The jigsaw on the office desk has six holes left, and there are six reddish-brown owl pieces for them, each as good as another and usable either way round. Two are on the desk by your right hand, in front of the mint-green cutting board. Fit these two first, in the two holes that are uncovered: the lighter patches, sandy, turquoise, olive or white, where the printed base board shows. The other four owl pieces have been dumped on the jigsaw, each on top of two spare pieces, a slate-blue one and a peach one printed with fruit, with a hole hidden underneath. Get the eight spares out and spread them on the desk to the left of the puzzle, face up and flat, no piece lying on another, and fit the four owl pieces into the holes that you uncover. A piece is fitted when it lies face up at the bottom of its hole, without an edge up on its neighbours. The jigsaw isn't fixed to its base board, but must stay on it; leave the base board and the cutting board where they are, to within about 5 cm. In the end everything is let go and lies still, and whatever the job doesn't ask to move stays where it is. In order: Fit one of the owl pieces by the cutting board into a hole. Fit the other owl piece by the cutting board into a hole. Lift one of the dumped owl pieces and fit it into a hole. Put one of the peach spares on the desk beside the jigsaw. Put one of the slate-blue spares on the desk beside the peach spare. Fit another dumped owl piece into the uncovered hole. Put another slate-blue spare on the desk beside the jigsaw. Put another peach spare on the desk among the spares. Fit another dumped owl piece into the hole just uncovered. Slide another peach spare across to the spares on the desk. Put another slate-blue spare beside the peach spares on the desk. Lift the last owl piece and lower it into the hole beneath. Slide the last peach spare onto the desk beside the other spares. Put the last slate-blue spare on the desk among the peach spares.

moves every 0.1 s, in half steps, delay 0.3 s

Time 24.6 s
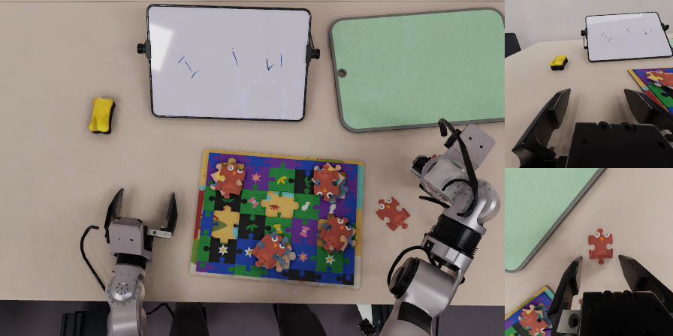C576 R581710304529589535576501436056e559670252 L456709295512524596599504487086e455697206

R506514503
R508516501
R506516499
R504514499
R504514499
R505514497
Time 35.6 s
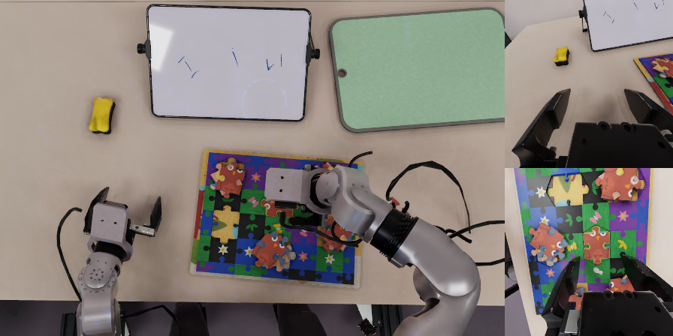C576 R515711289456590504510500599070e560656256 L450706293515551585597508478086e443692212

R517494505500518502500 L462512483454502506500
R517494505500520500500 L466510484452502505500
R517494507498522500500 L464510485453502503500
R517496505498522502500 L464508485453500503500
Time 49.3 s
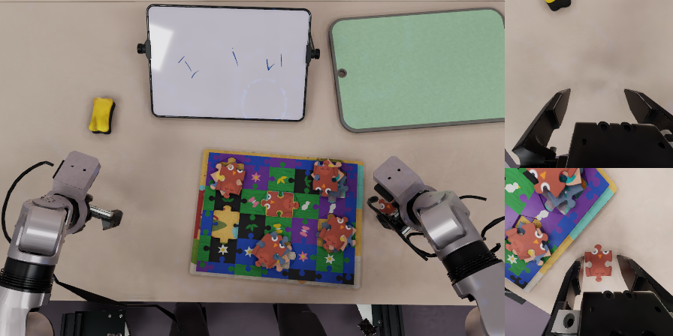C576 R559716289479594525576500565049e574653241 L435707287511596524594498466086e426658237

R500500498500500500494
R500500498500500500494
R500500498500500500494
R500500500500500500504
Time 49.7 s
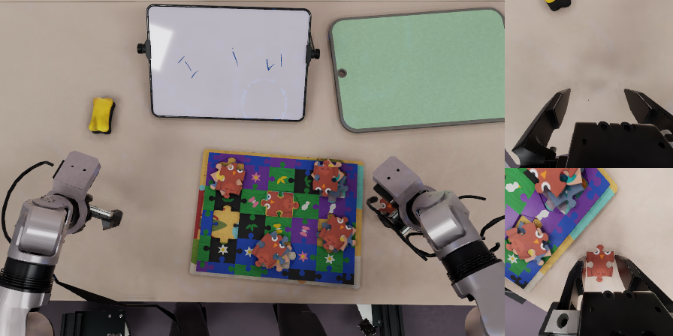C576 R559716288479595524576500566044e574653241 L435707287511596524594498466086e426658237

R502500500
hold
R502484500
R502466500
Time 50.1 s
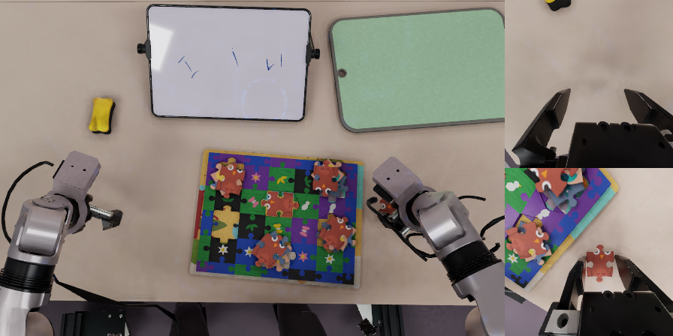C576 R559716288479595524575500566044e575653241 L435707287511596524594498466086e426658237

R482458501502484500500
R459456503504466501500
R447470498502454500500
R451480499505450497500
R451490499505450497500
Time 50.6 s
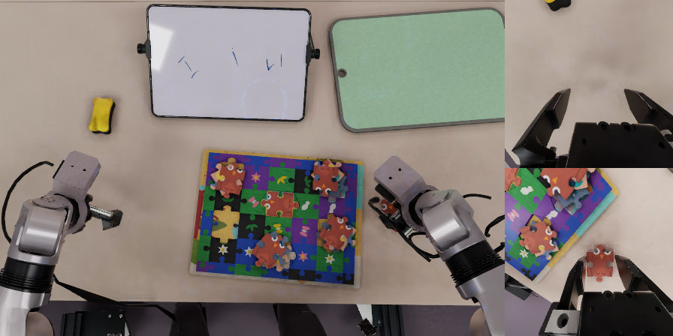C576 R557711287477595522573502569044e575651241 L435707287511596524594498466086e426658237

R447494500504448499500
R447496502504448499500
R447496502504450499500
R447496500506450499500
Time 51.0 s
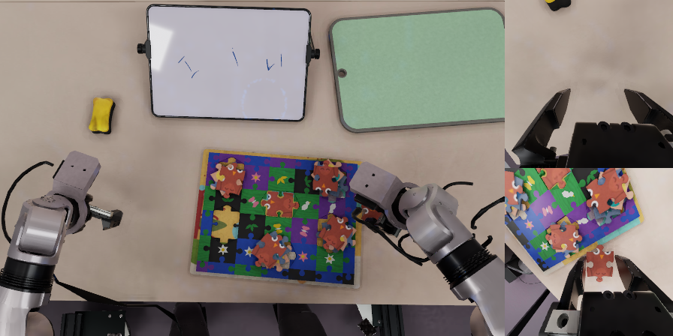C576 R548709285471595514551503586044e574649242 L435707287511596524594498466086e426658237

R447496500506450499500
R447496500506448499500
R447494502506448499500
R447494502506448499500
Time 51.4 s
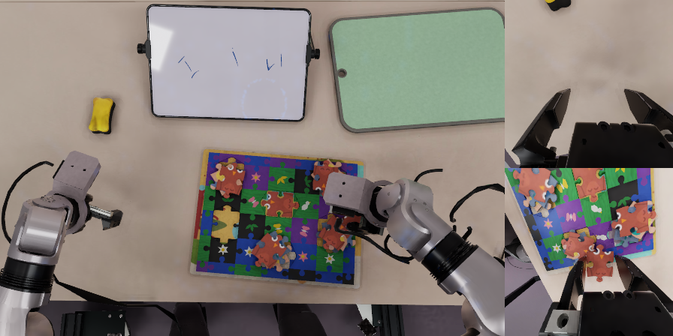C576 R539709283467594505524504597044e571650246 L435707287511596524594498466086e426658237

R449496503506450499500
R449496503504450499500
R451496503504450499500
R449494503506450501500
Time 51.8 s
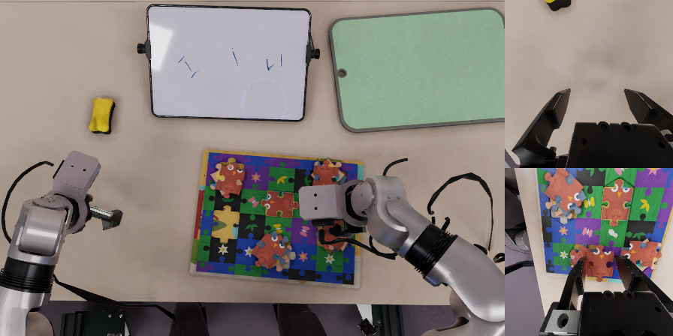C576 R529709281466594495494503600044e568651250 L435707287511596524594498466086e426658237

R449496503506450501500
R448494505506450501500
R448496505506450499500
R451494503506450499500
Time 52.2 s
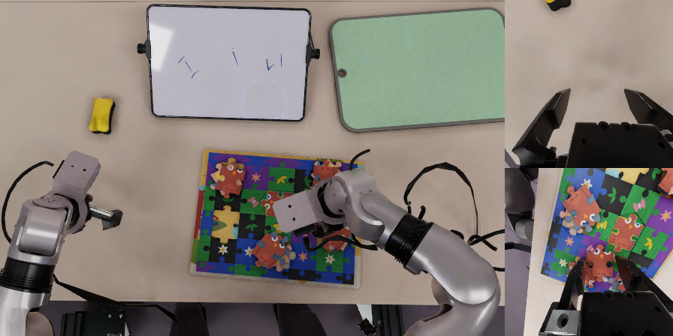C576 R521709280468594485465504594044e563652254 L435707287511596524594498466086e426658237

R449496503506450499500
R451494503506450501500
R448494505506452501500
R450494505506452501500
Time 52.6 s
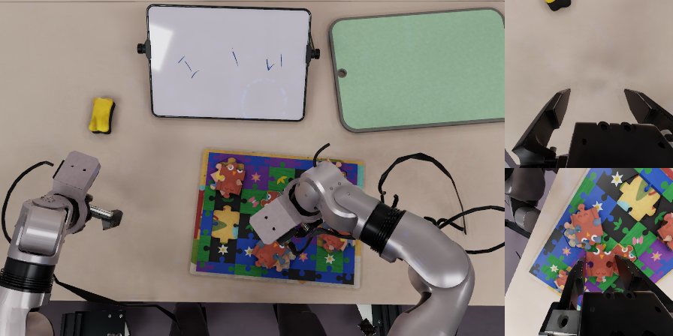C576 R512710278474593476440503580044e556653259 L435707287511596524594498466086e426658237

R448496505506450501500
R451496503506450501500
R451494503506450501500
R455494504506454499500
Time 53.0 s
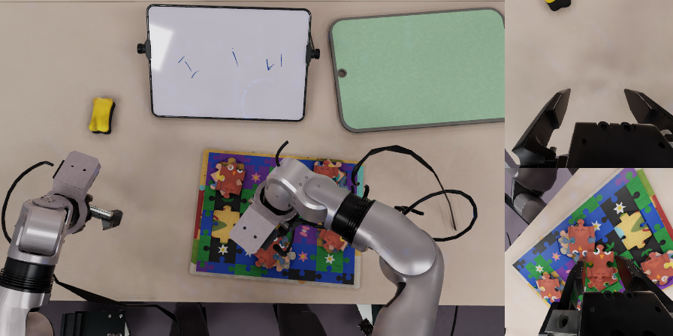C576 R503710277480593470419502559044e547654262 L435707287511596524594498466086e426658237

R460494507504460499500
R468496506504468499500
R484494509504480501500e463484501
R488494510506484501500e471482501
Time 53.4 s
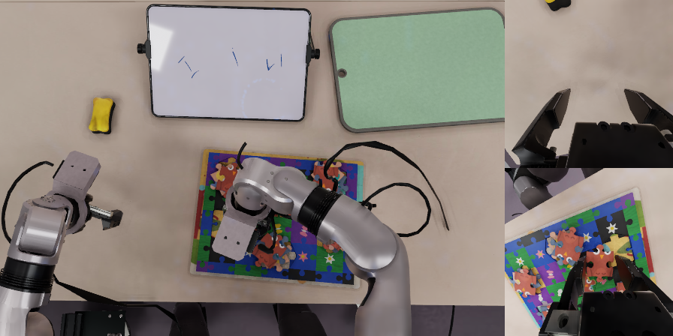C576 R494711275489593466406501534044e536656264 L435707287511596524594498466086e426658237

R485496503504484503500
R478498500502484502500
R479494502502484500500
R479494504502484500500
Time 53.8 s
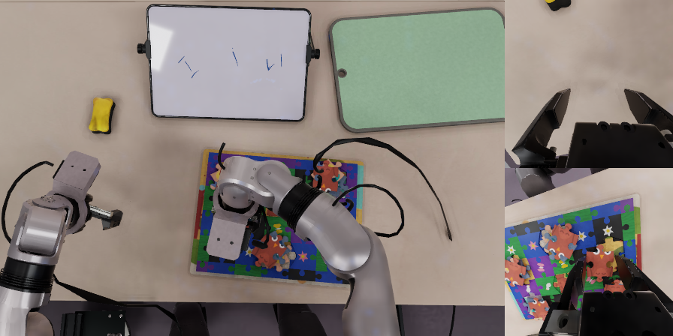C576 R492711276494594466402502521044e529655264 L435707287511596524594498466086e426658237

R480492507504484503500
R486492508504490503500
R495490507504494503500
R497490508
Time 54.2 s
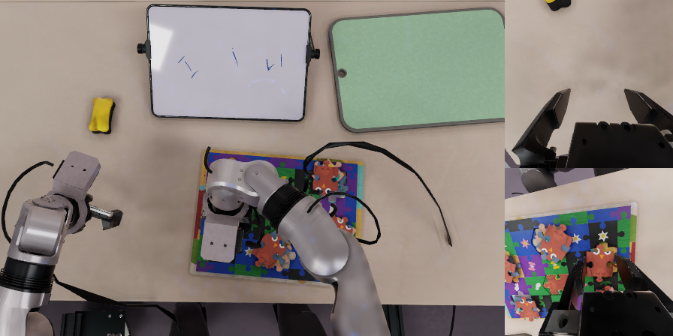C576 R489712275497594465401502512044e523656262 L435707287511596524594498466086e426658237

R495490505
R493492503
R493492503
R495494503
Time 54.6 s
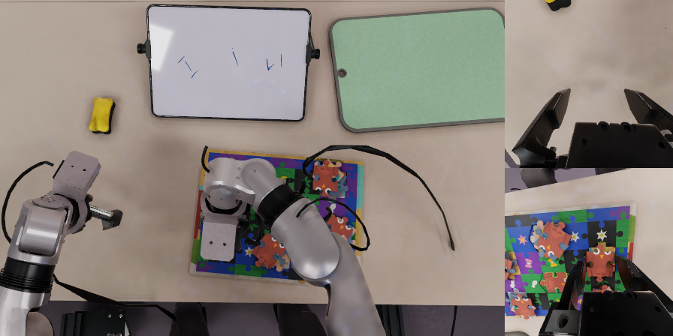C576 R488712276498594465400501509044e520657262 L435707287511596524594498466086e426658237

R496496501
hold
hold
hold
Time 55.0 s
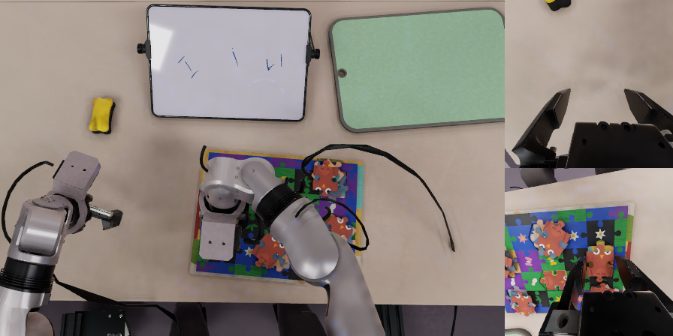C576 R488711276498594466400501509044e520656262 L435707287511596524594498466086e426658237

hold
R500506498502498498500
R499510496
R501514496505496497500
R503516496505496497500
R504514499
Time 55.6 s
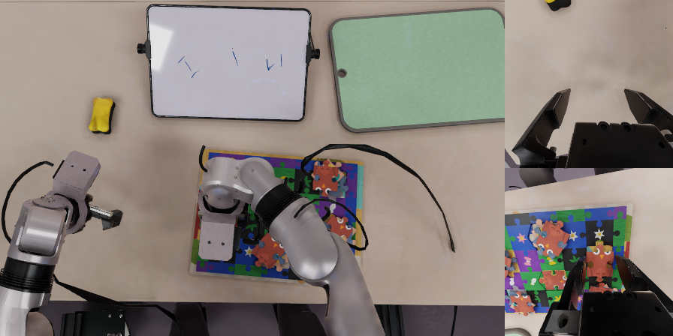C576 R487711276497594466400500509044e520656262 L435707287511596524594498466086e426658237

R504514499
R504512501
R504510499
R504506501
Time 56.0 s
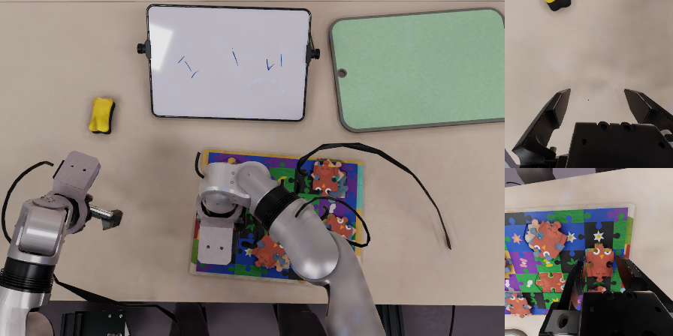C576 R487712275498595468400500507044e520656262 L435707287511596524594498466086e426658237

R506506501
R506506501
R504506499
R504504501
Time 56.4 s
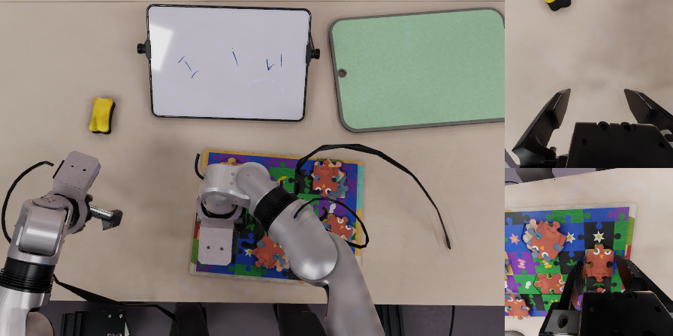C576 R487713275498595468400500506044e520657262 L435707287511596524594498466086e426658237

hold
hold
hold
hold
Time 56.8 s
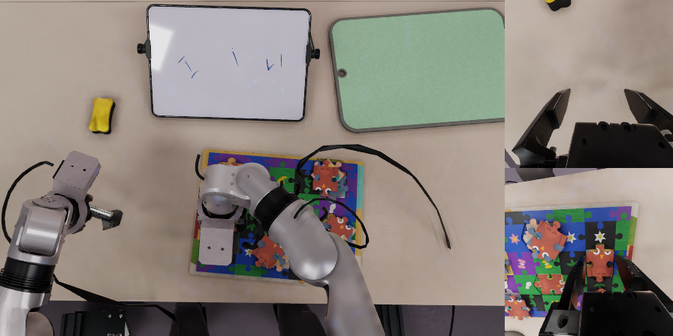C576 R487714275499595468400501506044e520657261 L435707287511596524594498466086e426658237

R498500500
R498500500500498500500
hold
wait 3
R500500500500500500514
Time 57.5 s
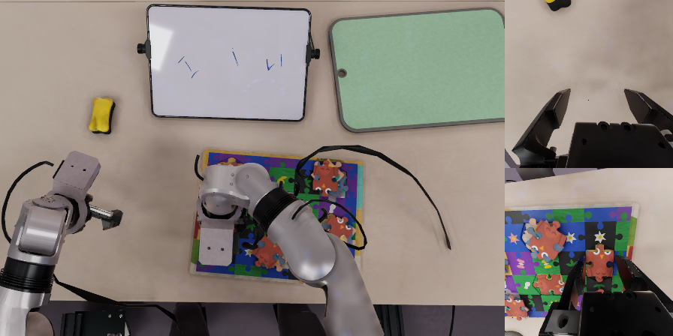C576 R487714275499595468400501506044e519657261 L435707287511596524594498466086e426658237

R498500500500500500510
R500500500500500500506
hold
hold
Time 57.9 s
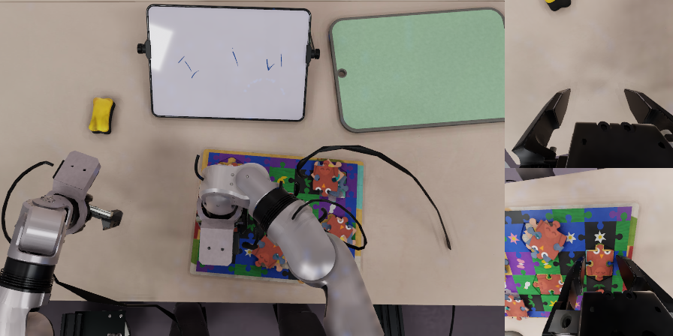C576 R487714275499595468400501506051e519657261 L435707287511596524594498466086e426658237

hold
R500486500
R500472500
R497470506500516500525
R492476509497534504525
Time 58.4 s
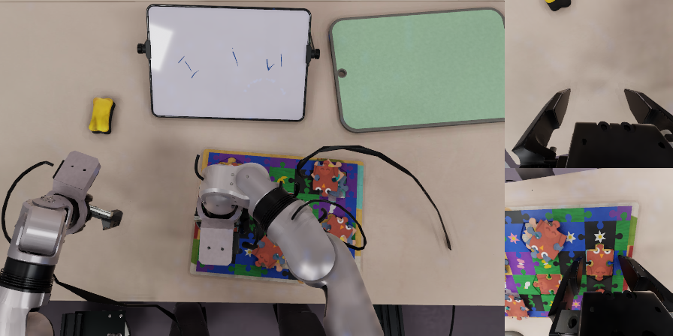C576 R487714275499595468400501506054e520657261 L435707287511596524594498466086e426658237

R493482515497546504515
R493482517497548504500
R491480517497548504500
R492480519499548504500
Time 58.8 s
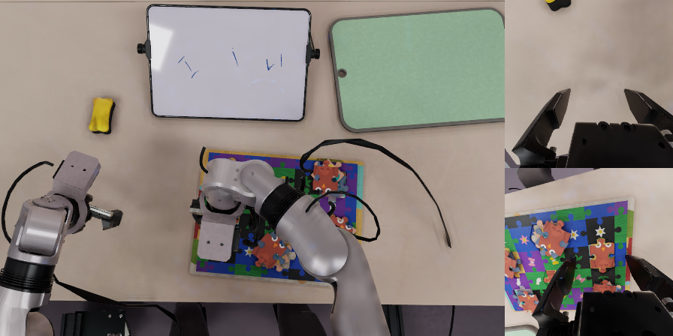C576 R489710277497595469402503518078e523654263 L435707287511596524594498466086e426658237

R492484519499548504500e513476505
R492490519499548504500e509478504
R496498520498550502500
R498502520498550502500
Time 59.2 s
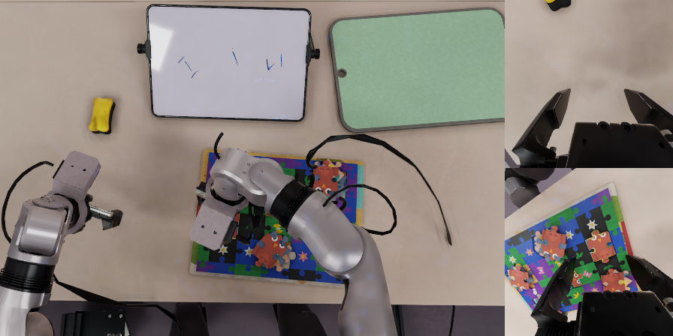C576 R488708281488595471411503545079e527652264 L435707287511596524594498466086e426658237

R498500522500550502500
R500498522500550502500
R498498522499550504500
R496498522499550504500
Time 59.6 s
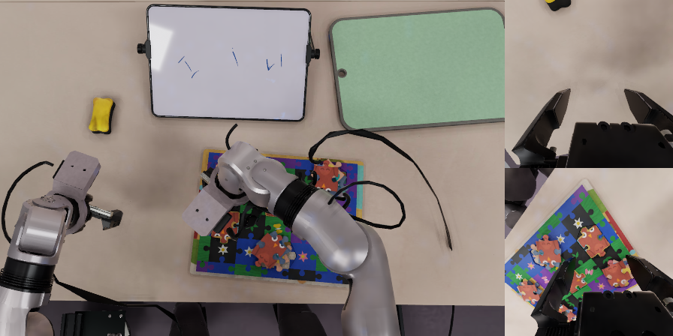C576 R488708284480595475427502568079e528650264 L435707287511596524594498466086e426658237

R496498522499550504500
R498500522499550504500
R498500522499550504500
R498500522499550504500
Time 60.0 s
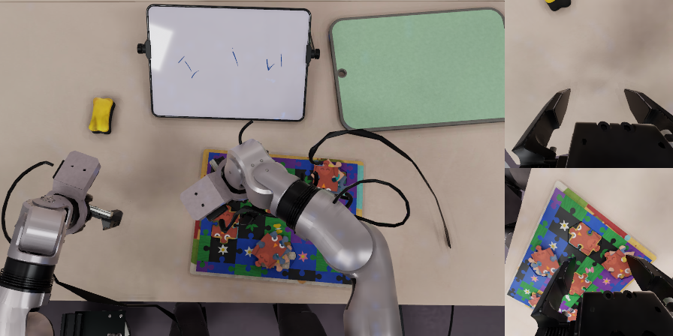C576 R488708288475595482446502584079e529650264 L435707287511596524594498466086e426658237

R498500522500550502500
R498500522500550502500
R500500522500548502500
R500500520499544504500
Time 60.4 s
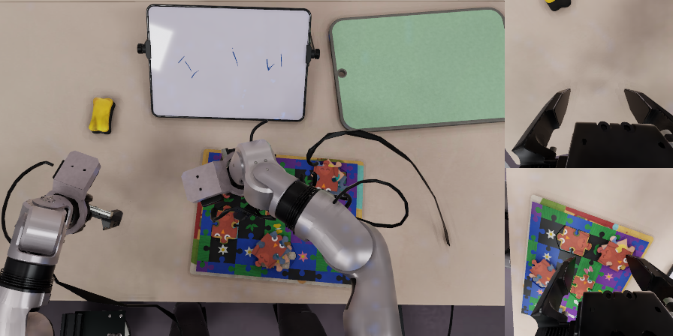C576 R488709292470595491475501597079e529650264 L435707287511596524594498466086e426658237

R501500516499534504500
R499502516500532502500
R499502516500534502500
R499504516500534502500
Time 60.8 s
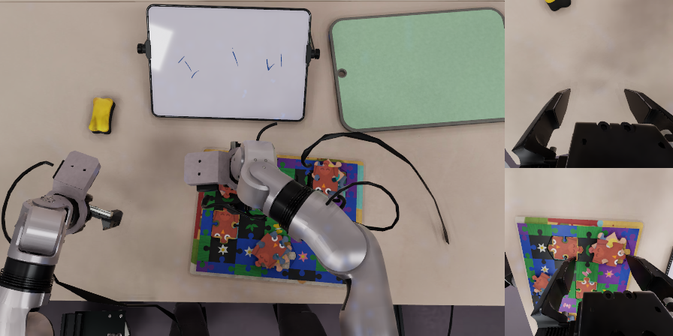C576 R488710296468595499501501600079e527651264 L435707287511596524594498466086e426658237

R504502513500522502500
R501500504500510502500
hold
hold
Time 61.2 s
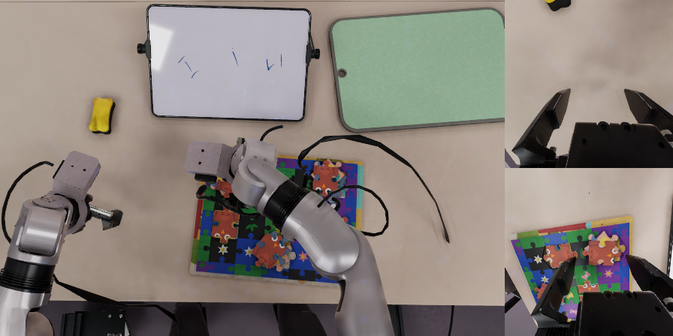C576 R488710299468595505519501598079e525652264 L435707287511596524594498466086e426658237

hold
hold
hold
R496504501500502500500
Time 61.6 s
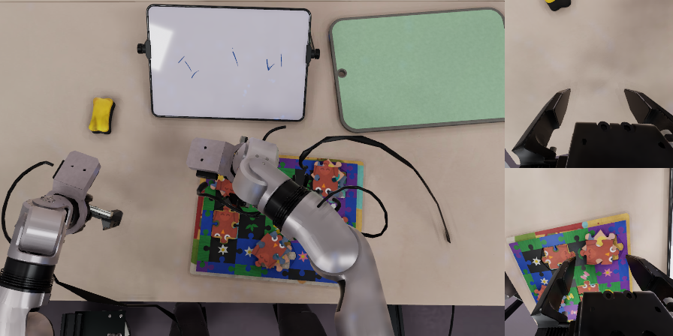C576 R488710299468595506522501598079e524653263 L435707287511596524594498466086e426658237

R494508501
R494510501500504500500
R499510504
R499508504
R499508504
R500506502
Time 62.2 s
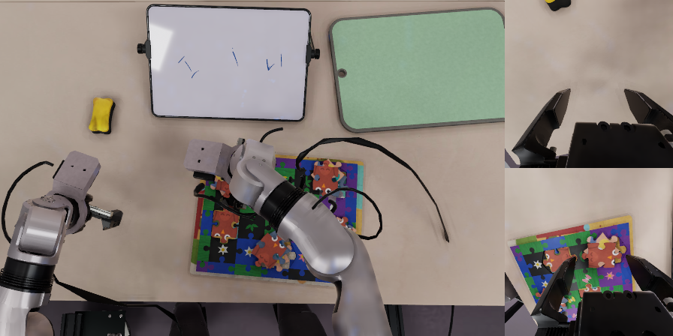C576 R487712299468595506523502597079e523653263 L435707287511596524594498466086e426658237

R502504502
R502502502
hold
hold
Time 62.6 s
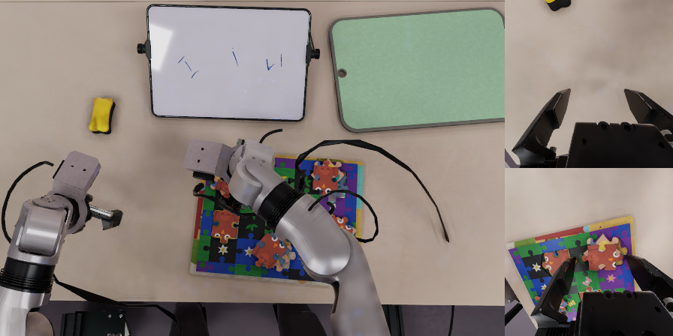C576 R487713299467594506524502597079e522654263 L435707287511596524594498466086e426658237

hold
hold
R504502501
hold
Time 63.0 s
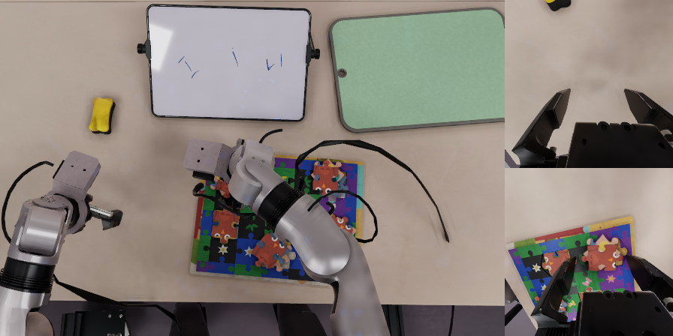C576 R487713299467594506524502597079e522654263 L435707287511596524594498466086e426658237

hold
hold
hold
R500500500500502498494
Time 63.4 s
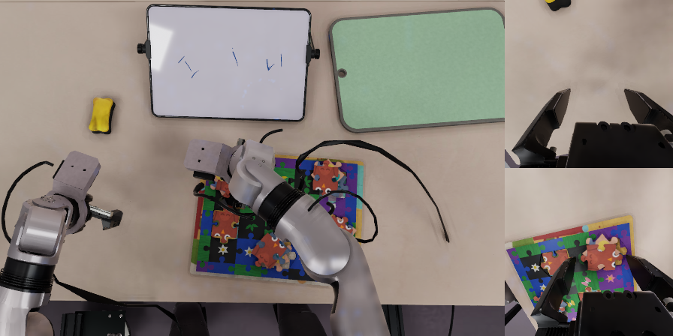C576 R487713299468594506524502597079e522654263 L435707287511596524594498466086e426658237

R500500500500502500494
R500500502500500500487
R498498502500500500487
R498500500500500500487
R500500500500500500487
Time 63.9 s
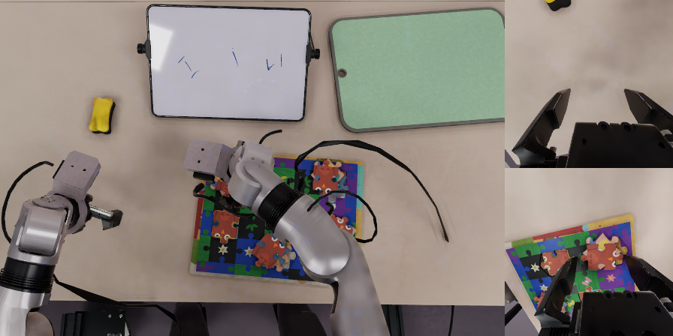C576 R487713299468595507524501597072e522654263 L435707287511596524594498466086e426658237

R500500500500500500494
R500500500500500500494
R500500500500500500494
R498500498500500500504
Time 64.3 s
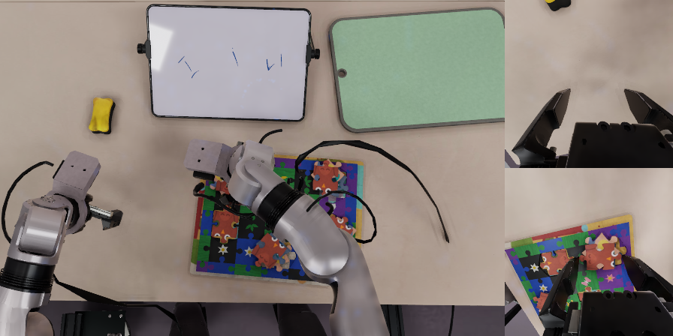C576 R487713299468595507524501597067e522654263 L435707287511596524594498466086e426658237

hold
hold
hold
hold
R500488500
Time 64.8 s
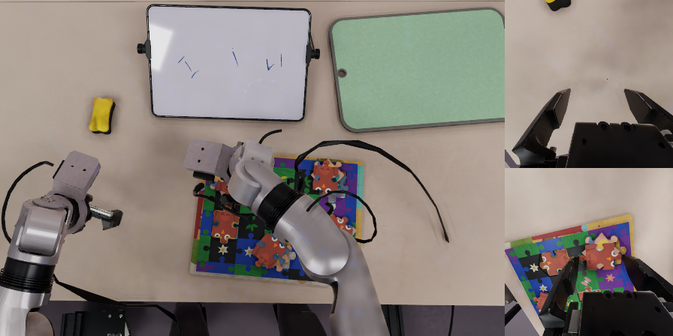C576 R487713299469595507524501597067e522654263 L435707287511596524594498466086e426658237

R500478500
R525470495
R549470487
R562470481
R558486470496496501500
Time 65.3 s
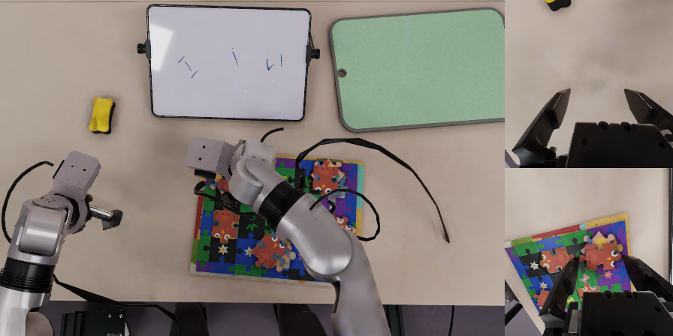C576 R489711300469595508525500597067e525653263 L435707287511596524594498466086e426658237

R560494471497496504500
R557498476
R555496478 L526484505500510500481
R553496479 L551468511500518500481
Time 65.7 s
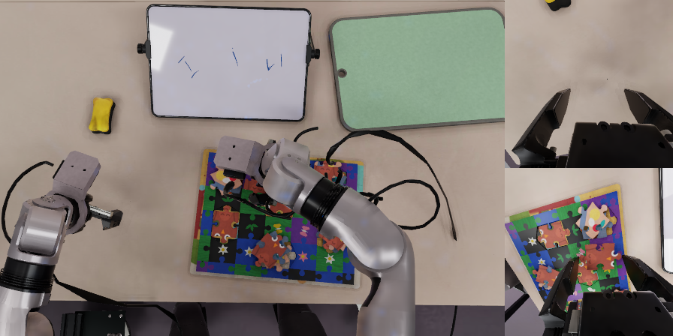C576 R502707298470595508527500596067e539650264 L435707287511596524594498466086e426657237

R558496482 L566460514500524500489
R561498481 L571478511496526499500e517482532
R567500480 L572492509496528501500e518486532
R560500483 L570502507494526499500
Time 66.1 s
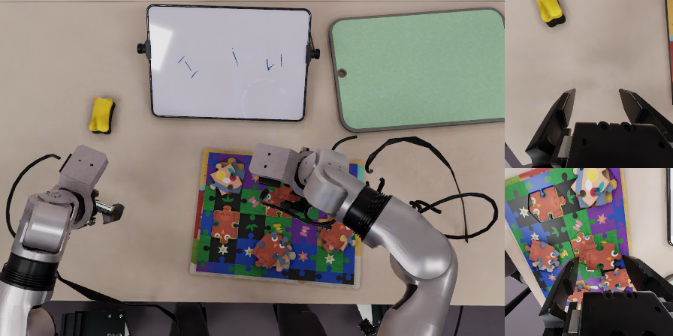C576 R515707295470595508528500596067e552649261 L440703289512596526592499460069e427656239

R562500485500498502500 L570512509496526499500
R566500484 L571512513498526502500
R566502486 L566512514498526502500
R564502485 L564510516500524502500
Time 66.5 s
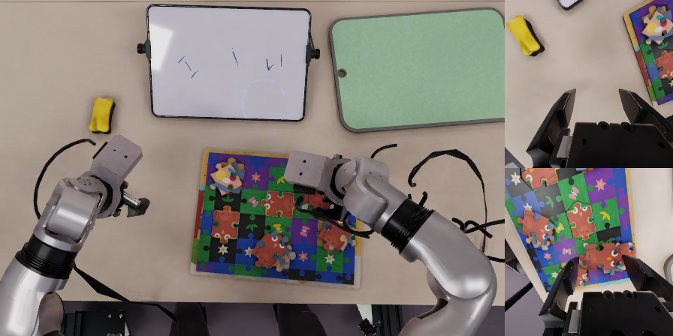C576 R527707292469595507528502596067e562647255 L452700291517596522584498446068e431654245

R566502484 L566512518500524502500
R566500486e532504461 L564512518502524502500
R538500493e519508477 L565514520502526502500
R513494505 L564514518502524502500
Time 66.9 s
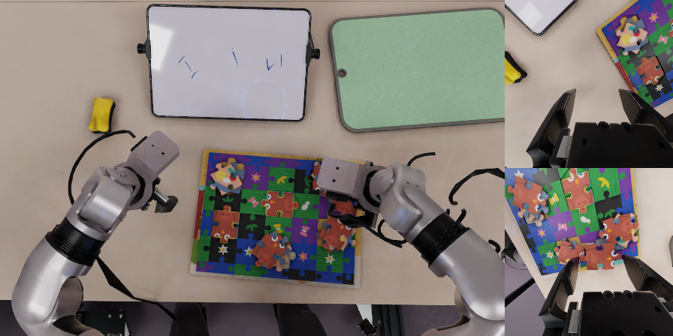C576 R540707289469595507528502596067e568646249 L464702293520596518575497434068e436655251

R498490510 L564514518502524500500
R499494506 L536508513502514500500e525488517
R499496506 L528508513502512502500e522488514
R499496504 L531510508498512500500
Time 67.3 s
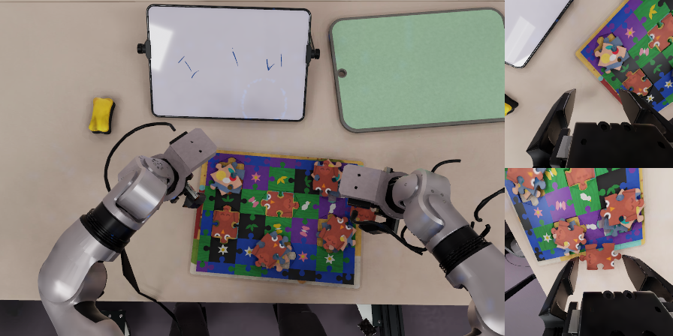C576 R546708287468595506527503596067e572646245 L476704296523596515564497423068e443656256

R501498504 L535514509500512500500
L527508509502510500500
L523504510502508502500
L521502510502508502500
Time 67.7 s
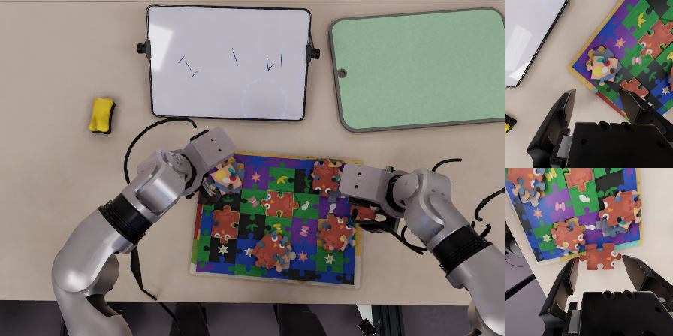C576 R546707287468594507526502596067e572646245 L482706297524596513557497418068e447655259

L517502509502508500500
L517502507502508500500
L519502508502508500500
L515500507502506502500
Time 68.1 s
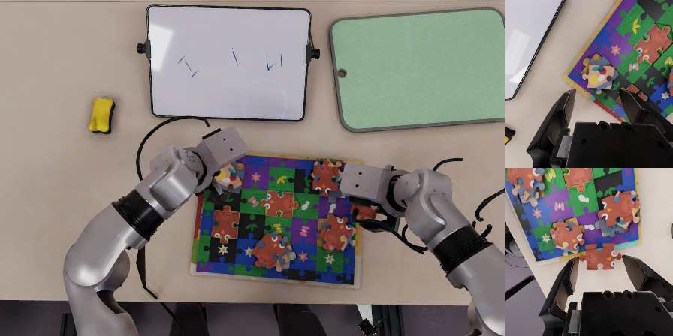C576 R546707288468594507526502596067e572646245 L485708298525596512554497416068e450656260

L507498507
L503496505
L505496505
L506496503
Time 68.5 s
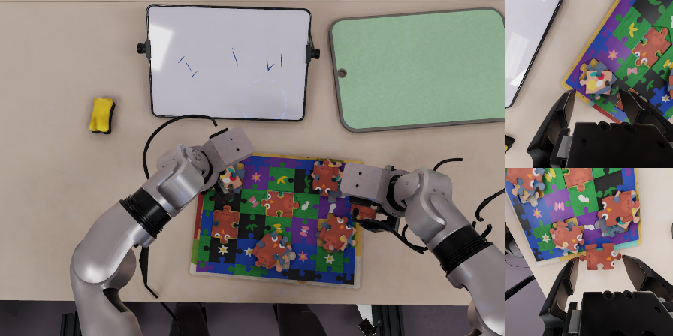C576 R546707288468594507526502596067e572646245 L488708298525596511551496414068e452656261

L506496503
L502498502
hold
hold
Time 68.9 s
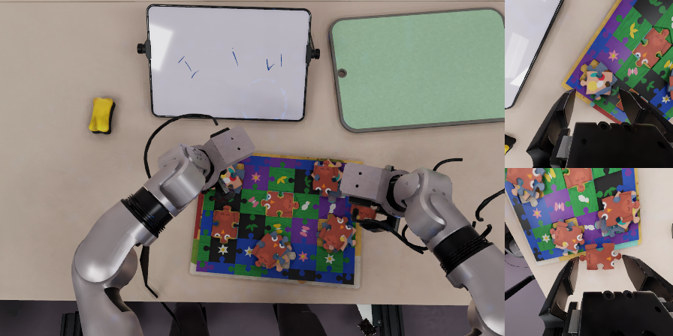C576 R546707288468594507526502596067e572646245 L488708298525596511551497414068e453656261

hold
L504506503502502498500
L505512505
L506516503502504498500
L502518500
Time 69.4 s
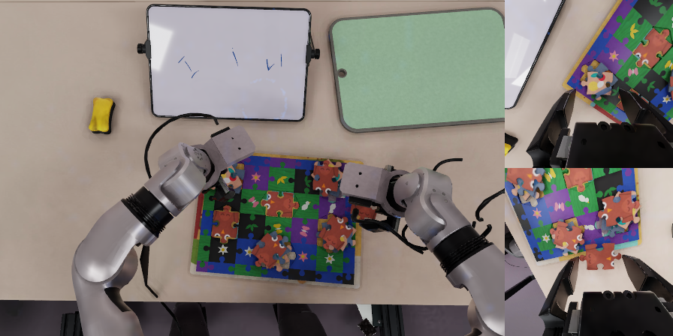C576 R546707288468594507526502596067e572646245 L488708299524596511550497414068e453656261

L498518500
L498518500
L498516500
L498514498
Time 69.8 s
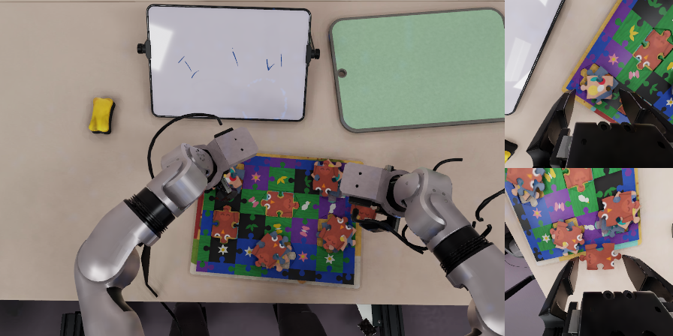C576 R546707288468594507526502596067e572646245 L489710299526596512548498412068e453657261

L498514498
L498512498
L498510498
L499508496
